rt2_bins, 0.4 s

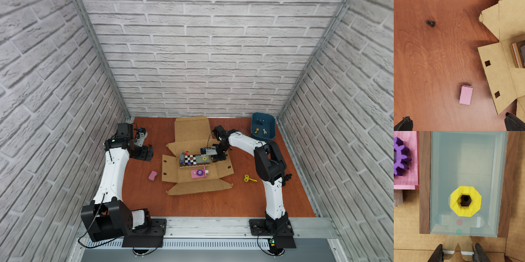R 358 -46 38, -4 32 -94, 99 13 0, 31. L 294 327 203, 41 -7 -91, -17 -99 0, 85. Camera -124 64 901, 63 -1 -78, 0 -100 1

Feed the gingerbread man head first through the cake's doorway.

0 127 135 128 128 128 128 183 128 128 128 128 128 128 25
